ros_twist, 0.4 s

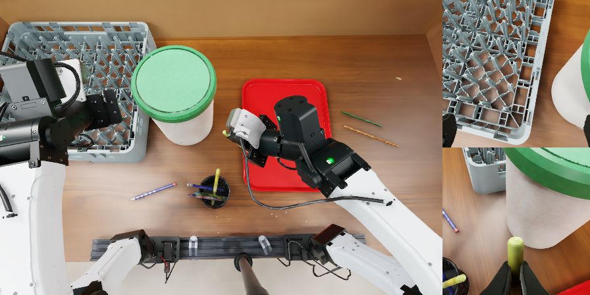R 262 -1 245, 35 73 -59, 92 -37 10, 9. L 323 313 298, 63 13 -77, 19 -98 -1, 93. Camera 63 30 785, 31 0 -95, -2 -100 0

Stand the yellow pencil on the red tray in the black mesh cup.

right_twist: {linear: {x: -0.170, y: 0.120, z: 0.096}, angular: {x: 0.68, y: -0.23, z: -0.07}}
right_gripper: {position: 0.000}
left_twist: {linear: {x: 0.000, y: 0.000, z: 0.000}, angular: {x: 0.00, y: 0.00, z: 0.00}}
left_gripper: {position: 0.094}
